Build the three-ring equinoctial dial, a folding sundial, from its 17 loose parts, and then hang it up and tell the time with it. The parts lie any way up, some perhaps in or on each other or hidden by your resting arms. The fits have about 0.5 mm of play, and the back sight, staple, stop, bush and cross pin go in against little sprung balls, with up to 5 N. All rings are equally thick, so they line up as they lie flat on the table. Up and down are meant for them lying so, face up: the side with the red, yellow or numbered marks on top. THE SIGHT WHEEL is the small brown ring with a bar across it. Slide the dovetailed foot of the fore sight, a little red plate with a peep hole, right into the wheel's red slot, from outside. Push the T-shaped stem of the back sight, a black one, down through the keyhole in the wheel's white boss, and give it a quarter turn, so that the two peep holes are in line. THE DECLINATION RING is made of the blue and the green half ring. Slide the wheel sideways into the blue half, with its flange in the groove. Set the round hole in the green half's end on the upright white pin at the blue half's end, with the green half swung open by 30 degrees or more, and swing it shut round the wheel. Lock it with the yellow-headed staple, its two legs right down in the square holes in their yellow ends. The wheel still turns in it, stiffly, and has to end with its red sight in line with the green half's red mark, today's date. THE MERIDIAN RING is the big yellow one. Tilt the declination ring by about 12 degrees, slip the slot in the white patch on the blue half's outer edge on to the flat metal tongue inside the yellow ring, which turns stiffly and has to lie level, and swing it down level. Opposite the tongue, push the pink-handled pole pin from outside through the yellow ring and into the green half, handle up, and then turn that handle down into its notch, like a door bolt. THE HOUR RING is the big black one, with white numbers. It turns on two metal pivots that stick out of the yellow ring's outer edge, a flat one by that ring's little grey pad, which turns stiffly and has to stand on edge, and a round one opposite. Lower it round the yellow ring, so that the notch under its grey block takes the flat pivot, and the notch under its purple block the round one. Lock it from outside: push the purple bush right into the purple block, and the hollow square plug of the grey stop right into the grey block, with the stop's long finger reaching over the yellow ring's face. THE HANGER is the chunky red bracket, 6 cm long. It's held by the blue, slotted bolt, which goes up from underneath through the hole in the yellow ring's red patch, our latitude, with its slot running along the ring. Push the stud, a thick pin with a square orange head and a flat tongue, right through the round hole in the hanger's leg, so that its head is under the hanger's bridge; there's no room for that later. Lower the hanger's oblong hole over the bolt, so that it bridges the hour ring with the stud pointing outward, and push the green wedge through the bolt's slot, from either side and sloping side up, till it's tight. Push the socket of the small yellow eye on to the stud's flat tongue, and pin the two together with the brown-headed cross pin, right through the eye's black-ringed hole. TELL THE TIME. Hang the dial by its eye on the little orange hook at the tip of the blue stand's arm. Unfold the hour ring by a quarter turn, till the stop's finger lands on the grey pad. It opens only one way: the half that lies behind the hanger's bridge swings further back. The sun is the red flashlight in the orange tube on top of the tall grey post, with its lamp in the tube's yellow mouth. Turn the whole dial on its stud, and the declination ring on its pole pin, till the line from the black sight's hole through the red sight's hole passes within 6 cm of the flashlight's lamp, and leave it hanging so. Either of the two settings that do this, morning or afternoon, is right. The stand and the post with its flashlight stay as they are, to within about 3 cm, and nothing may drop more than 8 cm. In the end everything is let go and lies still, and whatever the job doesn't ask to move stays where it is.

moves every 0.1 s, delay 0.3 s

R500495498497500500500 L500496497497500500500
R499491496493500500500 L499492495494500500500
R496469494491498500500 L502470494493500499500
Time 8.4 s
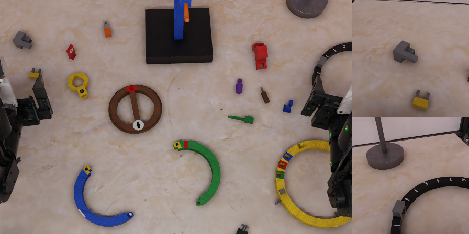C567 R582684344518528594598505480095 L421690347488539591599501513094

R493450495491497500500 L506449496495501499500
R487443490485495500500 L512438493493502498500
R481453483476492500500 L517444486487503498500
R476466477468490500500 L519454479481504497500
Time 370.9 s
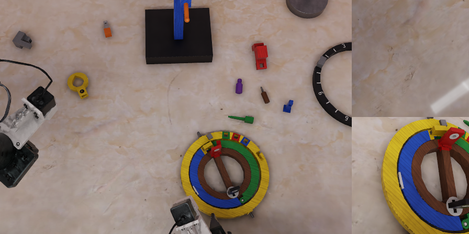C567 R514696279499566575589467530031 L437675305514594531579508439011

L495491495504492493490
L497492496504493494490
L501493497504496495490
L500493498504496495490
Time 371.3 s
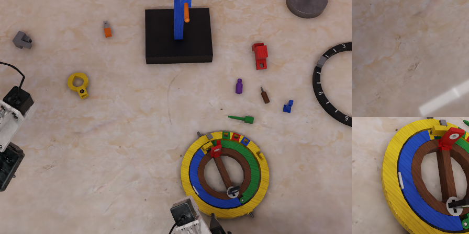C567 R514696279499566575589467530031 L432674303515593532586504450011

L499494498503495495490
L497493498504494495490
L499493499504496496490
L501493500505497496490
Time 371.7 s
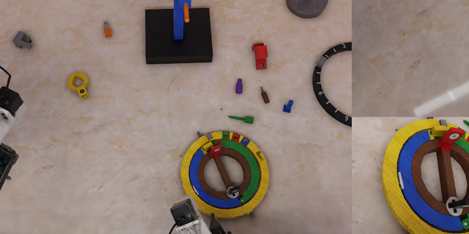C567 R514696279499566575589467530031 L430673302515593534589502454011

L504494501504499497490
L504494501504499497490
L504494501504500497490
L504494501504500497490
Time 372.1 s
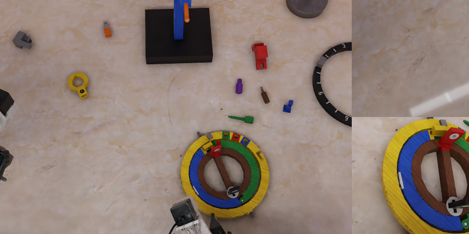C567 R514696279499566575589467530031 L429672301515593534591501458011

L504495501504500498490
L503497502
L502499502
L501500502
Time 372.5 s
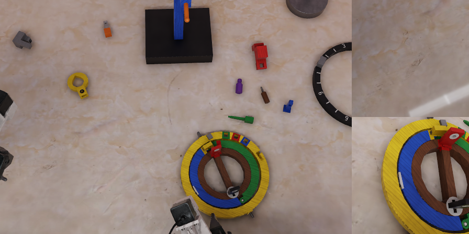C567 R514696279499566575589467530031 L429671301517592536591500458011

L500500502
L500500502
hold
hold
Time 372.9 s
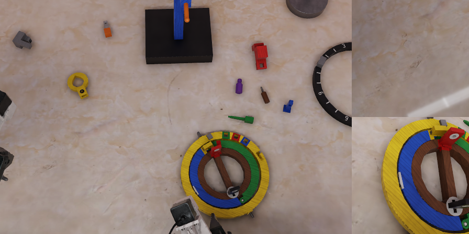C567 R514696279499566575589467530031 L430671301517591537591499459011

R499501502495499498535
R498501503490498497535
R497500507483497498519
R494497510479497499500
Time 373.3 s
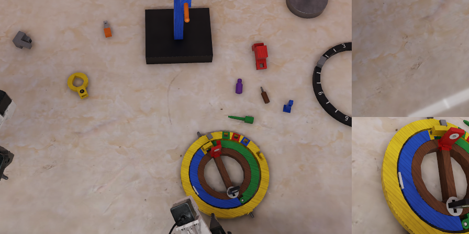C567 R514696279499566575589467531039 L430671301517591538591500459011

R491495510475496500500
R489496509474495500500
R490497507473494499500
R492497506472493499500
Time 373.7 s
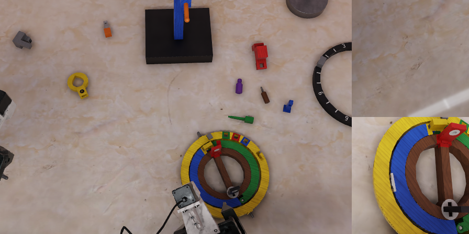C567 R516695283502576565589469534066 L430671301517591538591500459011

R493497505472492499500
R494497504472492499500
R494498504472492498500
R495501502472492498500
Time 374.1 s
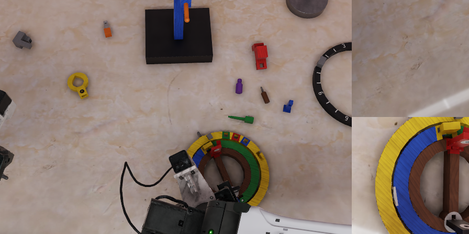C567 R514694289501589546589479539066 L430671301517591538591500459011

R496503498478493498500
R497503496481494499500
R497501496484495499500
R495500499485496500500
